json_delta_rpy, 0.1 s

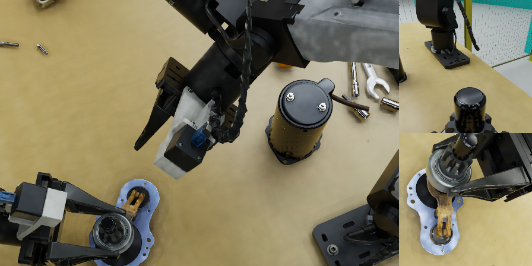R 168 -65 110, -18 75 -64, 72 55 44, 33. L 106 14 79, -50 -86 -6, -87 50 -1, 44. Camera -74 -15 758, 35 -15 -93, -39 -92 0

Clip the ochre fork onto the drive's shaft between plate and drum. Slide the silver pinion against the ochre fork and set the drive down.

{"left": {"position": {"x": -0.1, "y": 0.0, "z": 0.6}, "grip": 0.00}}
